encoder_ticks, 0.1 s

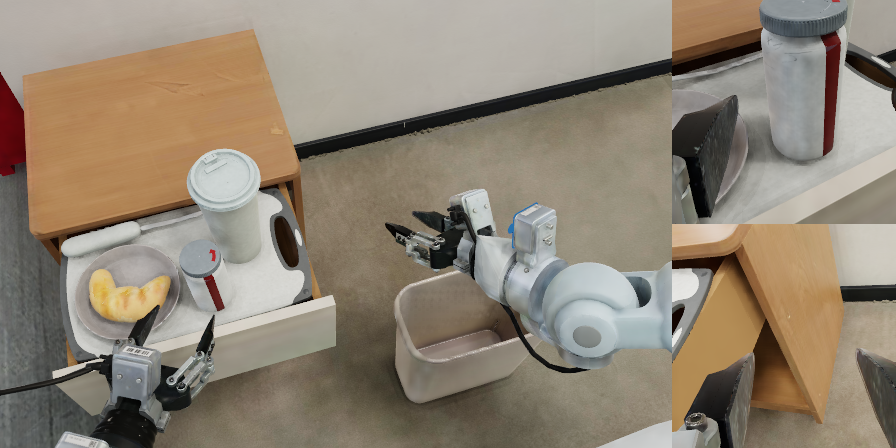R joints -138 -17 76 129 101 12 32, 509 -176 395, 83 32 -46, 23 -94 -23, 49. L joints 29 -3 38 -136 -67 -8 -22, 450 141 436, 83 -50 -26, -52 -86 0, 69. Camera 92 77 1134, 51 -18 -84, -34 -94 0
474,1855,2916,3521,3195,2182,2407,49,2380,2018,2483,506,1288,1957,1802,69

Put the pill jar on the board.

done
